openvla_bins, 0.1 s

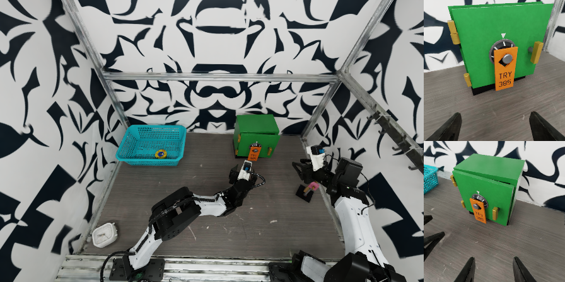R 365 92 742, -38 -35 86, 91 -29 28, 42. L 158 136 852, 34 -58 74, 93 31 -19, 76. Camera 873, 1 -65 -76

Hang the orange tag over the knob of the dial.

128 128 128 128 128 128 115 128 128 128 128 129 128 205
